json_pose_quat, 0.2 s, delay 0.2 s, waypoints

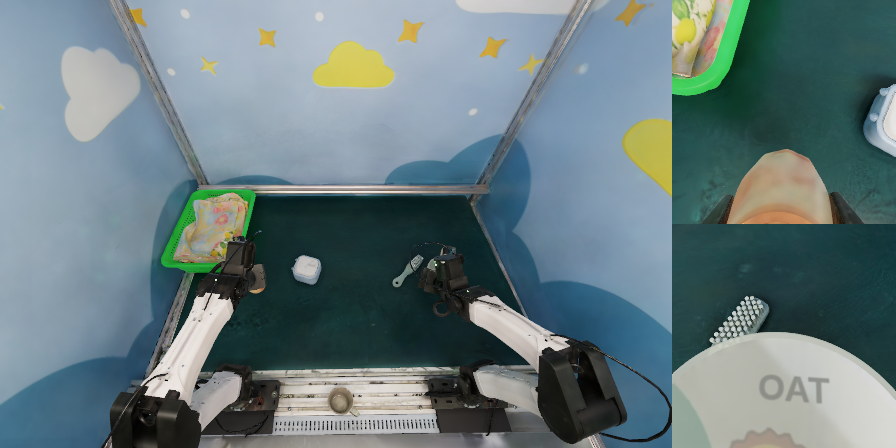R 309 -278 90, 67 -14 -73, -24 -97 -3, 80. L 284 301 158, 59 12 -80, 20 -98 1, 51. Camera -117 63 877, 64 -2 -77, -1 -100 1
{"right": {"position": [0.309, -0.278, 0.090], "rotation": [0.031, 0.923, -0.116, 0.366], "gripper": 0.080}, "left": {"position": [0.284, 0.301, 0.158], "rotation": [0.029, -0.944, -0.098, -0.314], "gripper": 0.051}}

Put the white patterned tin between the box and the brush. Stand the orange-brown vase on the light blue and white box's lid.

{"right": {"position": [0.320, -0.238, 0.090], "rotation": [0.041, 0.929, -0.097, 0.356], "gripper": 0.039}, "left": {"position": [0.303, 0.276, 0.163], "rotation": [0.030, -0.946, -0.074, -0.313], "gripper": 0.010}}
